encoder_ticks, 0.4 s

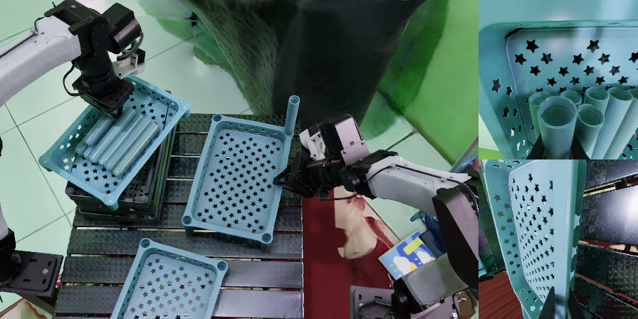R joints 34 87 38 -7 -33 51, 227 -136 66, 9 72 -69, -8 -69 -72, 11. L joints -29 111 101 -83 2 -4, 309 220 143, -5 0 -100, -43 -90 2, 19. Camera -220 -93 988, 47 5 -88, 11 -99 0
2431,3036,2483,1969,1675,2628,11,1714,3312,3201,1108,2067,2002,19

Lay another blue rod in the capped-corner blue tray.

2431,3047,2472,1918,1697,2622,0,1705,3319,3196,1070,2052,1990,0
